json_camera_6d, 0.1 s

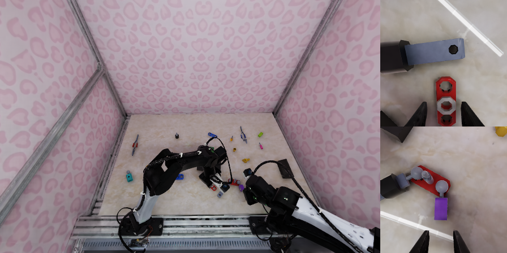R 286 323 793, -15 21 97, 95 -24 20, 28. L 116 307 852, 18 78 60, -76 50 -42, 41. Camera 872, -1 -66 -75
{"right": {"position": [0.286, 0.323, 0.793], "rotation": [-0.275, -0.948, 0.161, 0.950, -0.242, 0.200], "gripper": 0.028}, "left": {"position": [0.116, 0.307, 0.852], "rotation": [0.625, 0.374, -0.685, -0.759, 0.498, -0.420], "gripper": 0.041}}

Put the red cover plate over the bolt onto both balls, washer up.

{"right": {"position": [0.286, 0.323, 0.793], "rotation": [-0.276, -0.947, 0.163, 0.950, -0.243, 0.199], "gripper": 0.027}, "left": {"position": [0.115, 0.315, 0.858], "rotation": [0.646, 0.362, -0.672, -0.742, 0.507, -0.439], "gripper": 0.042}}
